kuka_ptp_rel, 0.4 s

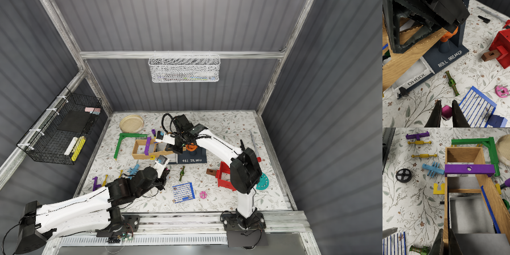R joints 39 108 94 -41 -31 -39, 308 70 188, 3 71 -71, 100 -2 1, 5. L joints -62 56 37 -20 -21 -16, 193 65 174, 66 -48 -58, -60 -80 -1, 12. Camera -119 -55 894, 63 0 -78, -1 -100 -1

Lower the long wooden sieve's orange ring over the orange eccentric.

R: PTP_REL {A1 -1.59, A2 1.67, A3 2.00, A4 -1.29, A5 -0.91, A6 -1.62}
R: GRIP(0.0)
L: GRIP(0.0)
